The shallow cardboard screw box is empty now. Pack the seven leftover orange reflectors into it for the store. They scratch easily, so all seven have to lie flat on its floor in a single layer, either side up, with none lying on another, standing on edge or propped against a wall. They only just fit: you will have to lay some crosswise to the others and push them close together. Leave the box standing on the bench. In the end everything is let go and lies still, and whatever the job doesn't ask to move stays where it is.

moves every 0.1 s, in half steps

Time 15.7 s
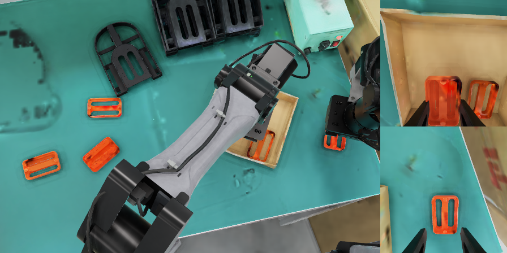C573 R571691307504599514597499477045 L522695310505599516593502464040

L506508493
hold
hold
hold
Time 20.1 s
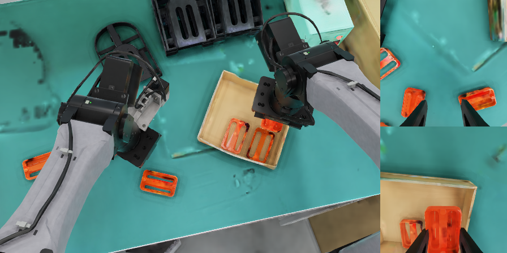C573 R539690313503600509595500469039 L471688298514598516582498443046

R502520521509518494490 L377486493516552491500
R505518517510512492490 L404498490514548493500
R506514509506508491490 L452510494513540495500
R507510506504506491490 L482520496511532494500
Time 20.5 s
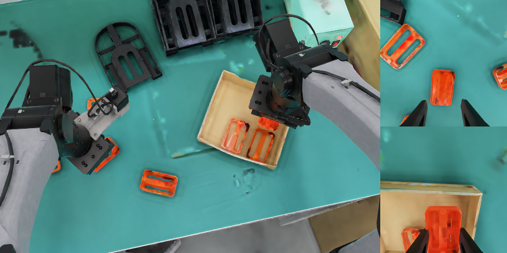C573 R538692315503599511594501465039 L455691297519597517572498431046

R507504504504506491490 L498518500509522496500
R508504502504504491490 L499514504507514495500
R508504500502504490490 L497504505505508497500
R508502500502504490490 L497500504503506496500
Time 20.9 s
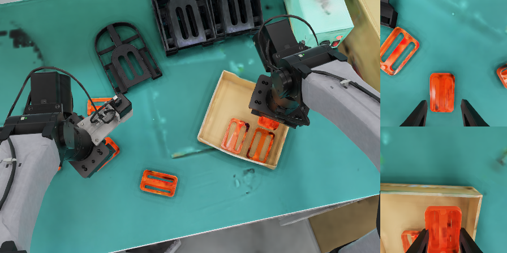C573 R538692316504599512593501464039 L456693297521596519568500426046

R506502499502504492490 L496500501
R504502499501502494490 L496500497
L497500495
L497500495496504497500
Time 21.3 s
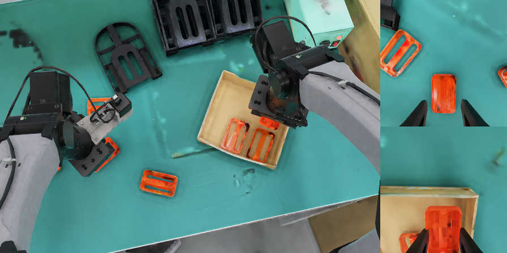C573 R539692316507599513593498463039 L455693298521596520567501426046

L497500495
L499500496
hold
L500494498
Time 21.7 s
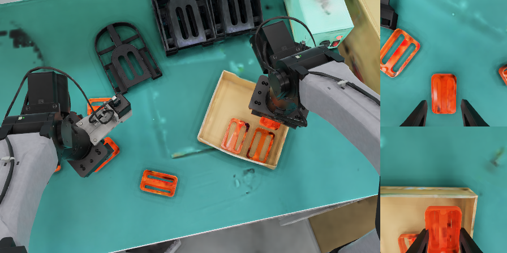C573 R539693316508599513593498463039 L455694297522596519566500425046

L498494498
L498494500
L499494504
L499494504
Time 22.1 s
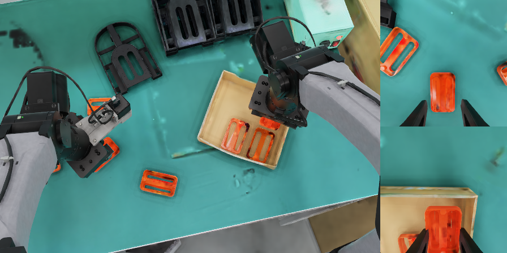C573 R539693316508599513593498463039 L455693297522596518566499425046

L499498504
hold
hold
R501500504 L500506500500500500517
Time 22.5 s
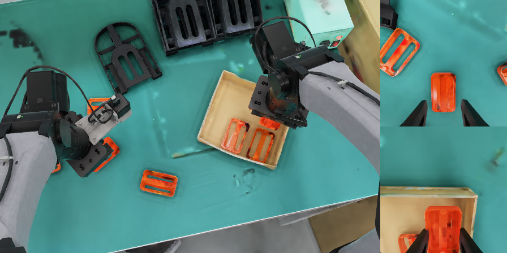C573 R539693316508599513593498463039 L455693297522596518566499425049

R502500509 L498512500500500500517
R505500517 L498526500500498500510
R507498526 L496538499
R506500530 L496546497
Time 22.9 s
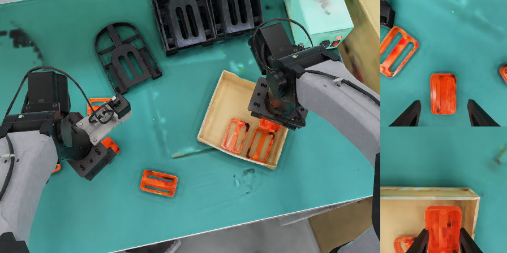C573 R539695315509599510593496463039 L455696297523596517566498425062

R503498535505498503490 L496548497
R503504533507498504490 L498538500
R502508529507498504490 L497530504
R501508525507498504490 L498520502
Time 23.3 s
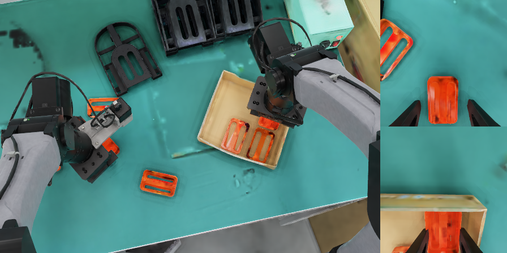C573 R539697317508599511593497463039 L455700297523596517566498425062

R503508517505500503490 L498518500
R506506511 L498516498
R507504508 L499516496
R507502506 L499516494
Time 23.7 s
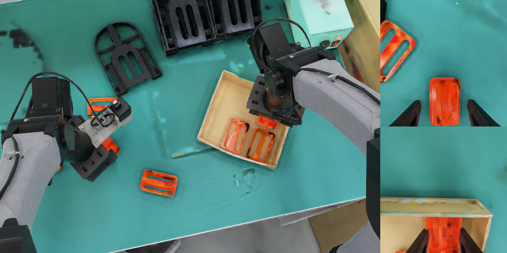C573 R539698318508599513593497463039 L455700297522596518566499425062

R507500506 L499516494
R507500506 L499512496
R507500506 L500506500
R505500503
